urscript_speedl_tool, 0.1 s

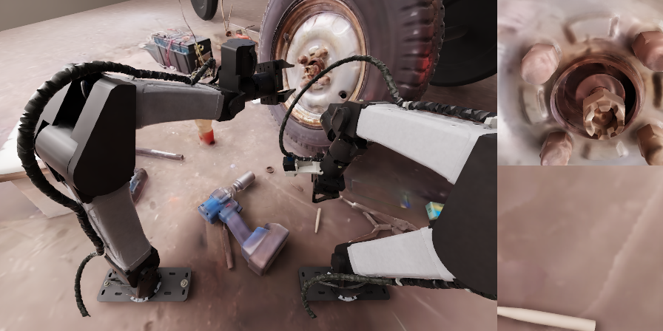R 192 448 315, -13 99 2, 19 1 98, 67. L 118 241 533, 81 9 58, -17 -91 37, 57. Camera 551, 1 75 67, 100 -2 0

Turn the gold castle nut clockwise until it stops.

speedl(in_tool([0.000, 0.000, 0.000, 0.00, 0.00, 0.00]), a=5) # right
rq_move(68) # right
speedl(in_tool([0.000, 0.000, 0.000, 0.00, 0.00, 0.00]), a=5) # left
rq_move(101) # left
